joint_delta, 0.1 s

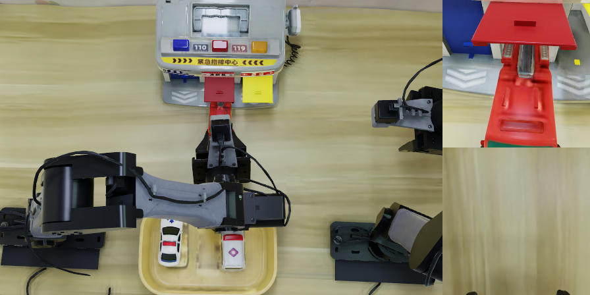R joints -21 74 60 -84 -19 -113, 178 -314 137, -1 37 -93, 100 1 0, 55. L joints -85 113 62 -40 -62 -92, 179 4 54, 88 8 -46, 10 -100 1, 41. Camera -87 -10 1053, 24 1 -97, 4 -100 0

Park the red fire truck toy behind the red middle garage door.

R500500500500500500501 L515495488539495534459
